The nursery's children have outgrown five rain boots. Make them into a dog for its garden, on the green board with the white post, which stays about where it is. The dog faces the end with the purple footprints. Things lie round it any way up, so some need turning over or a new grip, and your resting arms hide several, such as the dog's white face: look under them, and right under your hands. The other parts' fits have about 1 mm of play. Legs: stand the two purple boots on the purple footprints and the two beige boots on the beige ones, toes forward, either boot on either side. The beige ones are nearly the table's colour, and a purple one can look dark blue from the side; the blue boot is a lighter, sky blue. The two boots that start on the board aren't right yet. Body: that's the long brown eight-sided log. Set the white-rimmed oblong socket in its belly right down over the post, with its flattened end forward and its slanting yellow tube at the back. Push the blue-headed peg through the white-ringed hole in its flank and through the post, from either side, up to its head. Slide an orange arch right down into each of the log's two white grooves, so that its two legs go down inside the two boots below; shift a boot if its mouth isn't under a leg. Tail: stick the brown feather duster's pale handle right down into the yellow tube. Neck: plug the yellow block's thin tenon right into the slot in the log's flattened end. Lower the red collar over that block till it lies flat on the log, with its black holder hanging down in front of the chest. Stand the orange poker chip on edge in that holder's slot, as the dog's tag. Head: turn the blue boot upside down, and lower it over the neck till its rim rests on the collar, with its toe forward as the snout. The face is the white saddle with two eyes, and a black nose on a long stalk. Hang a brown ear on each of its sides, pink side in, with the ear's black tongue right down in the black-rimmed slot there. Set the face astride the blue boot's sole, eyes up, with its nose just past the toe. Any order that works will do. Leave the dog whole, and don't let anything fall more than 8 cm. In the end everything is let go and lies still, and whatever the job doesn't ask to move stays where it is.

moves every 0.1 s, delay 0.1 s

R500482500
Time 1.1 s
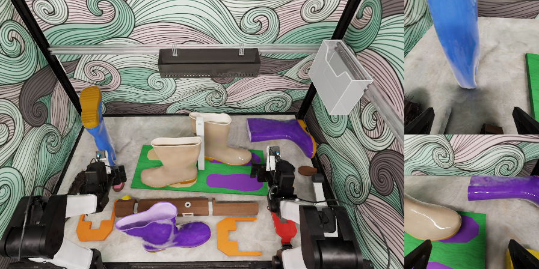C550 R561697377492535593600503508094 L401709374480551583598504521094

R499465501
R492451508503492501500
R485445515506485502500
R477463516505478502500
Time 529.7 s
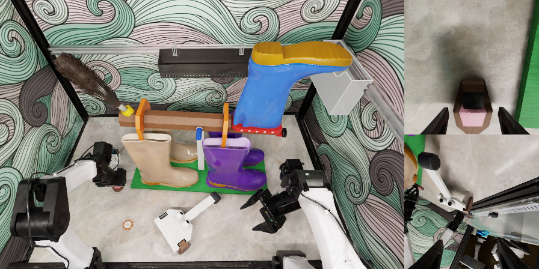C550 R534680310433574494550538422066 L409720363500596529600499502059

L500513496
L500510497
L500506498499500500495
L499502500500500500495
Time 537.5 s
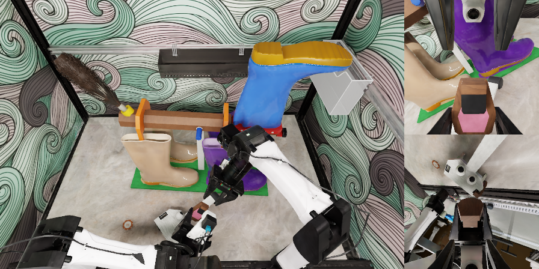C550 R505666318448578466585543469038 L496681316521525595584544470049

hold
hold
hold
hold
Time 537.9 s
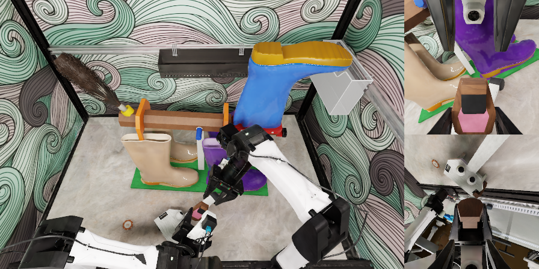C550 R505666318448578465585544471038 L496680316520523595585544471049

hold
R500500500498499501500
R501500500497499502500
R501500500497499502500
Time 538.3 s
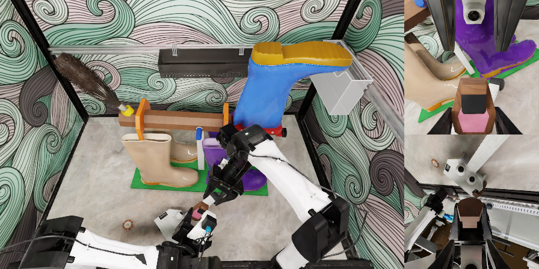C550 R505666318449578465585543471038 L496680316520523595585544472049

hold
R496502497
R492506496
R490510495
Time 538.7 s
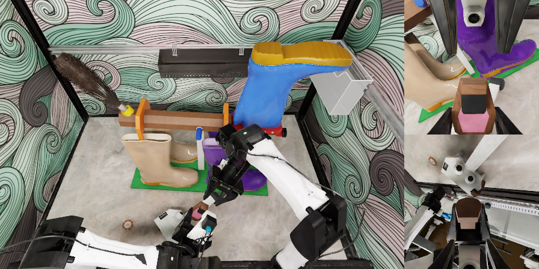C550 R505667318449578463586543473038 L496681316520523595585544472049

R492509495498502502500
R492507496499502502500
R492504496499503503500
R493504496499503503500
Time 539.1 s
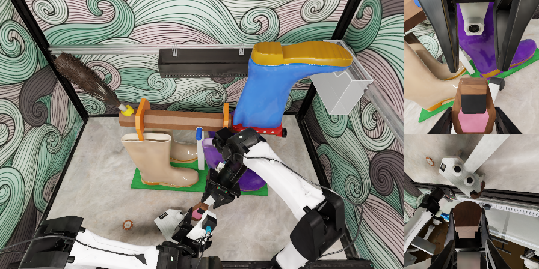C550 R503671317450578462587542473038 L496681316520523595585544472049

R493504495499503503500
R493503495500503503500
R495500495500502503500
R496499496500502503500
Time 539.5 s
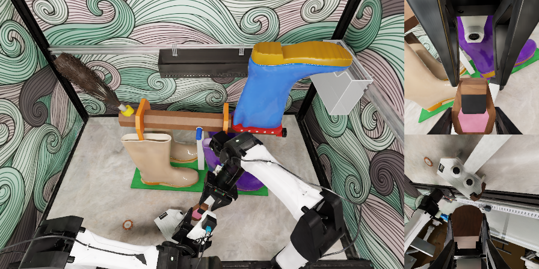C550 R502673316451578462587542473038 L496681316520523595585544472049

R497498497500503503500
R497498496500503503495
R498498496499502503495
R498497496499502503495
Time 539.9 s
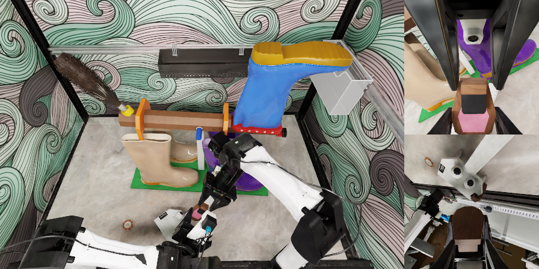C550 R501674316450578462586542473035 L496681316520524595585544471049

R499497496499502502500
R499497496499502502500
R500497496
R500498498
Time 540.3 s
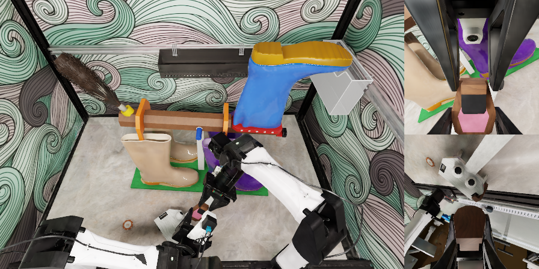C550 R501673316449577463586543472031 L496681316520524595585544471049

hold
R499500500500500501495
R499500500500500501495
R500500500500500500490
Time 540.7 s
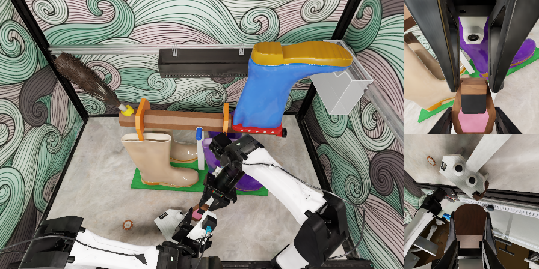C550 R501673315448577462585544471028 L496681316520524595585544471049

R500500501500500500492
hold
hold
hold
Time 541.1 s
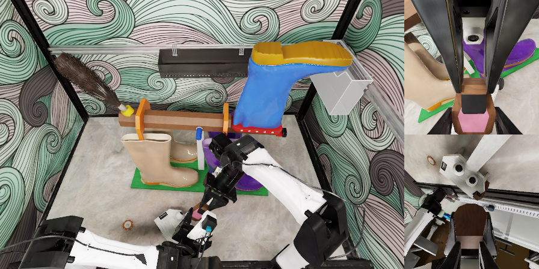C550 R501673315448576462585544471022 L496681316520524595585544471049

hold
R500500500500500500495
R500500500500500500505
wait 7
L499500500501500500518
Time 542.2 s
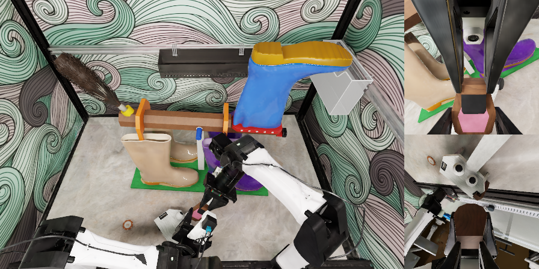C550 R501673315448576462585544471021 L496681316520524595585544471049

L499500500501500500518
L499500500501500500511
hold
hold
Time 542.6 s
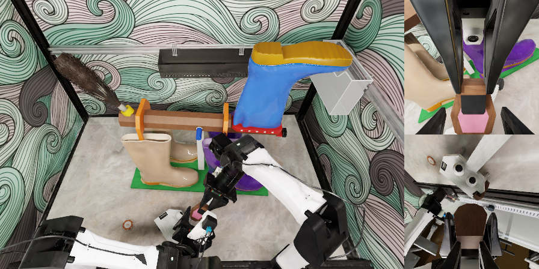C550 R501673315448576462585544471021 L496681316520524595585544471066

hold
hold
L498502500
hold
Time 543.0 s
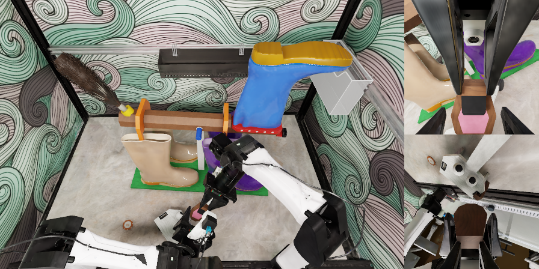C550 R501673315448576462585544471021 L496680316520523595585544472066

hold
hold
hold
L504489496
L508478491
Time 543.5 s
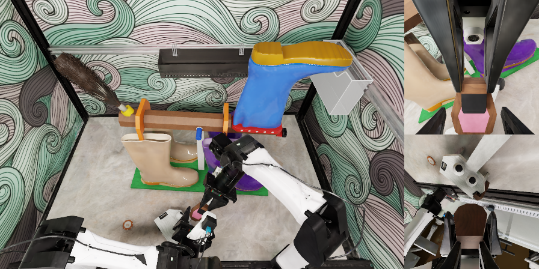C550 R501673315448576462585544471021 L496681316520523595585545471066

L512467488
L513464488
L499479491494500500500
L485493493489502500500
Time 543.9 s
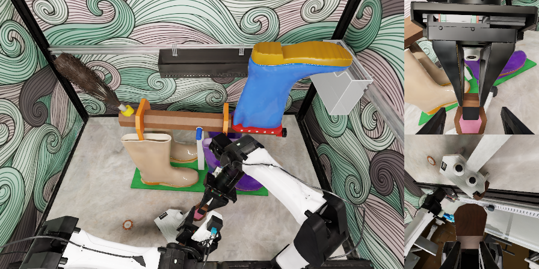C550 R501673315448576462585544471021 L501670312522523595586541470066

L473500495482503499500
L468498495477504494500
L465500496474503493500
L465505497472503494500
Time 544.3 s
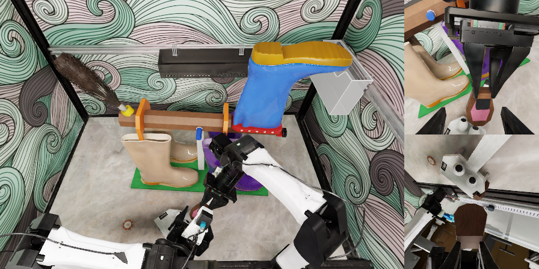C550 R501673315448576462585544471021 L494667310527534590587532462066

L467512502471502495500
L469515504470502496500
L472518505470502496500
L475520504470503495500
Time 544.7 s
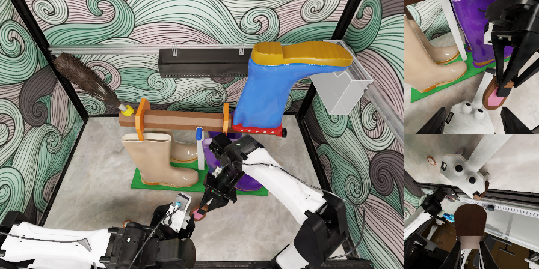C550 R501673315448576462585544471021 L483667313531552579589513457066

L477522504470503495500
L479522503470504494500
R493500500504496498500 L482521501470505493500
R486500500507491497500 L483521499471507492500
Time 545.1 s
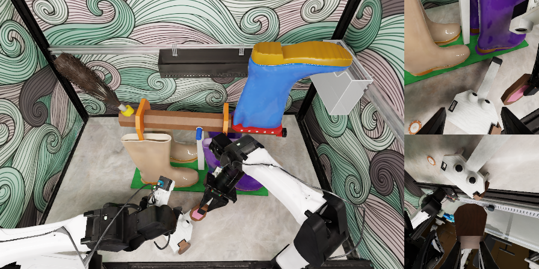C550 R501673315448576462585544471021 L474671318533569565592494460066

R477502503512486495500 L484521496471508491500
R473505508515484493500 L485520495471508490500
R473510512517483491500 L486518493471508488500
R473512515519482491500 L486517491471508487500
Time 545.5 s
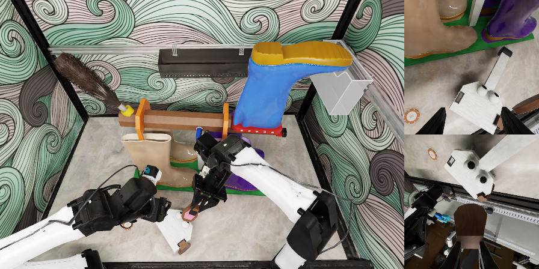C550 R493672314455581463589544487021 L465677323537580547591477467066

R474513516520482491500 L485516489472509486500
R474515517520482491500 L486515488472509485500
R476518517520482490500 L486515486472509484500
R476520518519482490500 L486516486472509483500
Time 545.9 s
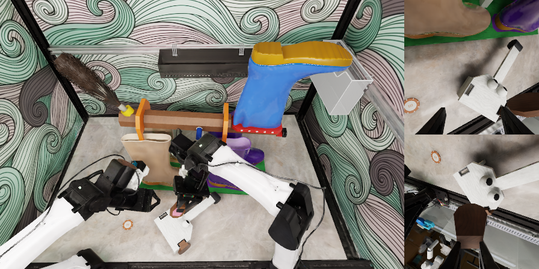C550 R482674317466589471591539512021 L456683325545585527589460478066

R481521517517484490500 L485516485473508481500
R485521516515486490500 L484513485474507480500
R490518514513489491500 L484511484475506478500
R492515512511490493500 L483510484476504478500
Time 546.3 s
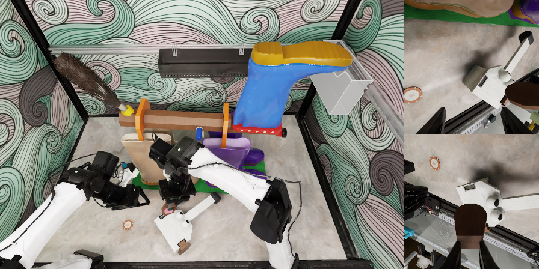C550 R475680320476595480590530531021 L446691326555584506584446492066

R493513511510492494500 L482508483477503477500
R493513510509492494500 L481507483478501477500
R492514510508493494500 L480505483478500476500
R492514510508493495500 L479503484479499476500
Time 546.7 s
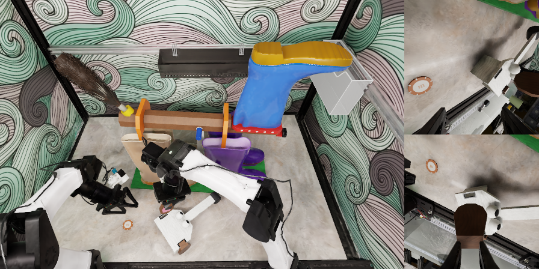C550 R472682321480597485589524539021 L436698324567574488575434508066

R493515509508493494500 L481499485481498477500
R492514509508493495500 L483495487483498478500
R490515509508493495500 L492489492490498483500
R490516509508493495500 L499485495494499488500
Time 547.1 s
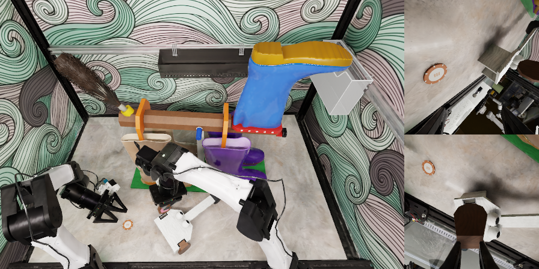C550 R470685322485598488587519545021 L427704320578558477562425524066

R491517509508493494500 L504483497497500492500
R491517508508493494500 L505483498496499493500
R492517506508493494500 L505484499495498494500
R492518505507493494500 L505485499495497494500
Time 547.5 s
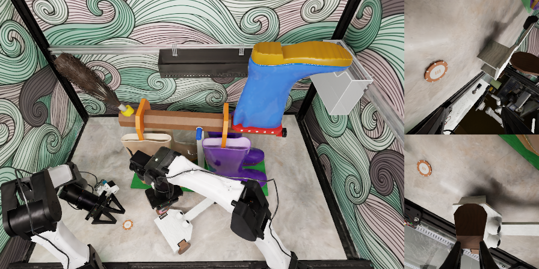C550 R467689322489599492585513551021 L427704319580555476560423523066

R493519504506493494500 L505487499495497495500
R493521504505493493500 L505489499495497495500
R493523503504494494500 L503492500496497496500
R495525502503495493500 L502495500498498498500
